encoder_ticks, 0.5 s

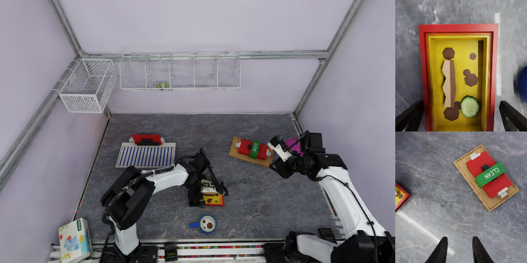R joints -4 68 59 -53 -21 -34, 288 -264 186, 47 32 -82, 57 -82 0, 29. L joints -43 103 62 -35 15 49, 228 27 29, -3 -34 -94, -100 8 0, 95. Camera -118 63 894, 64 -2 -77, -2 -100 1
2006,2826,2724,1443,1811,1657,29,1557,3225,2749,1649,2221,2611,95

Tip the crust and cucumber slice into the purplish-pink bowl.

2006,2826,2724,1443,1811,1657,30,1557,3232,2747,1657,2216,2604,95
